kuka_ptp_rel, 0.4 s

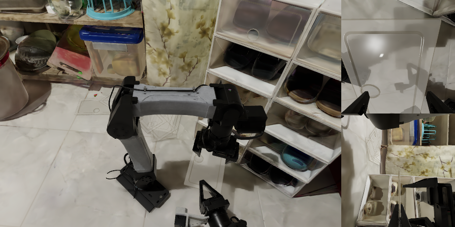R joints 92 102 30 70 32 -91, 75 117 164, 51 86 -2, 0 2 100, 2. L joints -47 81 78 -86 0 -72, 160 143 186, 1 0 -100, 42 -91 1, 82. Camera -196 5 786, 50 45 -74, 67 -74 0

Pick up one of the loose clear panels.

R: PTP_REL {A1 -0.17, A2 -0.23, A3 -0.22, A4 -0.02, A5 -0.25, A6 -0.24}
R: GRIP(0.0)
L: PTP_REL {A1 3.14, A2 -6.39, A3 -1.21, A4 -3.63, A5 -6.74, A6 -4.97}
L: GRIP(82.9)
